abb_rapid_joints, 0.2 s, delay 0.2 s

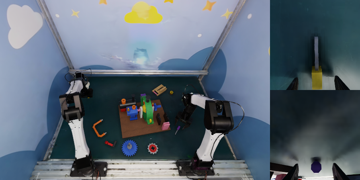R joints 0 111 68 -67 -14 33, 256 -268 20, -32 25 -91, -59 -81 -1, 54. L joints 14 138 114 -52 3 11, 514 422 19, 26 2 -97, 4 -100 -1, 57. Camera -132 60 879, 64 -2 -77, -1 -100 2
T_ROB_R: MoveAbsJ [-0.5,111.4,68.0,-67.1,-13.8,32.7], vmax, fine, tool0;
T_ROB_R: g_MoveTo 53.6;
T_ROB_L: MoveAbsJ [14.4,138.4,114.4,-51.5,3.0,10.8], vmax, fine, tool0;
T_ROB_L: g_MoveTo 56.8;

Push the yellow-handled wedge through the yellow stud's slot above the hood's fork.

T_ROB_R: MoveAbsJ [-0.4,112.0,68.0,-67.2,-13.6,32.5], vmax, fine, tool0;
T_ROB_R: g_MoveTo 54.5;
T_ROB_L: MoveAbsJ [14.3,138.2,113.9,-51.4,2.9,10.3], vmax, fine, tool0;
